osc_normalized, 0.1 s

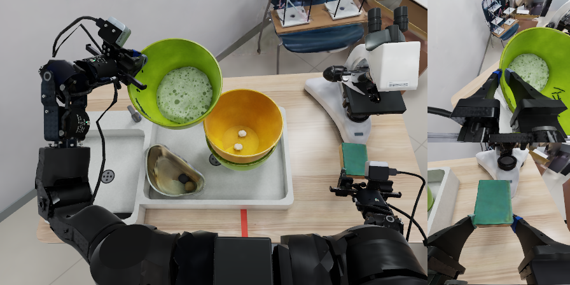R 262 -303 103, 84 -6 -54, -9 -100 -3, 55. L 443 230 385, 71 -46 -53, -60 -79 -13, 6. Camera -4 10 864, 43 9 -90, 2 -100 -9

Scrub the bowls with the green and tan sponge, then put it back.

[0.020, 0.052, 0.054, -0.004, 0.003, 0.062, 0.74, -0.012, -0.029, 0.013, 0.037, -0.045, 0.033, 1.00]
